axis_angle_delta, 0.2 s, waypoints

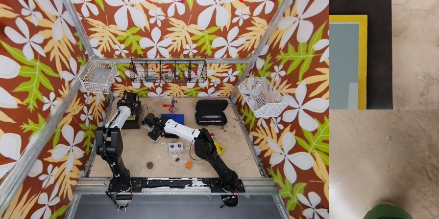R 304 149 71, 18 28 -94, 82 -57 -1, 43. L 470 281 143, 55 1 -84, 2 -100 0, 0. Camera -125 60 896, 63 1 -78, 0 -100 -1

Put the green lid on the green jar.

right position: -0.8 -0.9 -1.4; rotation: -0.89 0.39 0.25 3.8; gripper: 3.8
left position: 0.0 0.1 0.1; rotation: 0.38 -0.90 0.19 0.3
